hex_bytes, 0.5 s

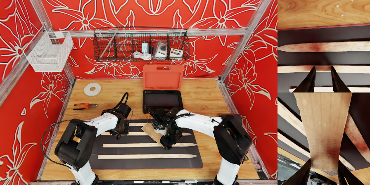R 161 831 330, 3 99 -15, 72 8 69, 57. L -113 855 417, 0 98 20, 100 1 -1, 37. Camera 875, -1 76 65, 100 1 0

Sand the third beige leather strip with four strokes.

7FD80180880A8067FD20A8008008008008008009D8
